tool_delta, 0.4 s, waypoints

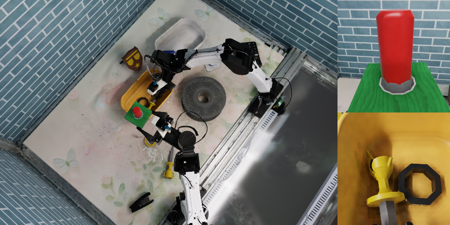R -58 1371 466, -48 64 -61, -78 1 62, 24. L -81 1100 282, -85 0 53, 53 -2 84, 72. Camera 1417, 0 96 27, 100 0 0

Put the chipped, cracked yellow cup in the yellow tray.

R506498494501499501501 L500500500500500500459
